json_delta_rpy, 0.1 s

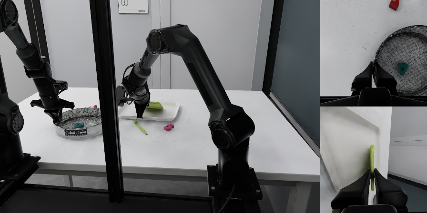R 431 -9 63, 83 -6 -55, 55 -4 83, 8. L 297 312 33, 33 0 -94, -3 -100 -1, 6. Camera -580 -208 442, 92 13 -36, 13 -99 -1

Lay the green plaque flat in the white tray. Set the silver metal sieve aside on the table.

{"right": {"position": {"x": 0.1, "y": 0.2, "z": -1.9}, "grip": 0.00}, "left": {"grip": 0.00}}
